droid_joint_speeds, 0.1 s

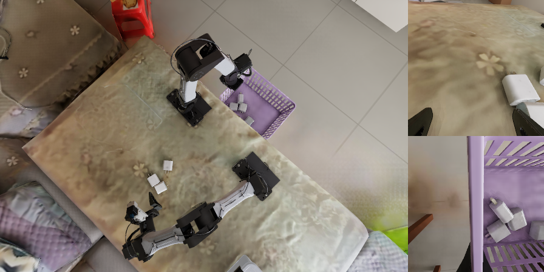R joints 169 99 35 -13 2 -17, -271 -170 -52, -22 8 -97, -9 99 10, 4. L joints -15 149 120 -68 64 91, 418 -40 40, -28 -85 -44, -96 27 10, 92. Camera 128 47 987, -10 -11 -99, -74 67 0

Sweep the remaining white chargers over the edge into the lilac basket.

[-0.02, -0.01, -0.01, -0.01, 0.00, -0.02, 1.00, -0.03, 0.06, -0.32, 0.27, -0.02, 0.08, 0.00]
